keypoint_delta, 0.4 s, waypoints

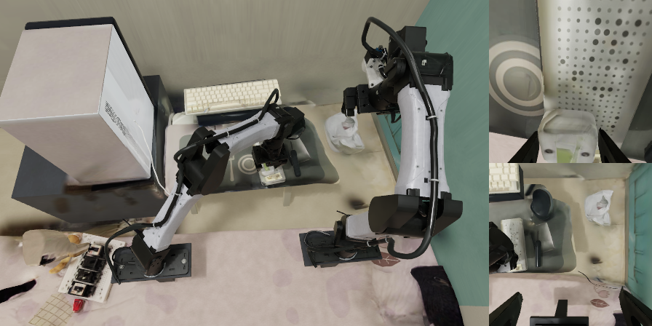R 286 562 493, -4 89 46, 100 1 8, 92. L 56 839 484, -8 100 0, 97 8 24, 54. Camera 869, -2 86 51, 100 2 0

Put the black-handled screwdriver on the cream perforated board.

R498511501 L506488505506500509487498504
